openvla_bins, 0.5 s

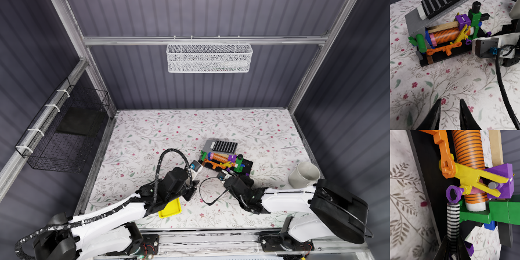R 208 225 886, 8 -25 97, 45 -86 -26, 13. L 0 210 781, 55 -5 83, 71 55 -44, 24. Camera 872, 0 -63 -78

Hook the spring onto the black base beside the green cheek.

130 125 130 128 128 128 0 128 128 128 128 128 128 64
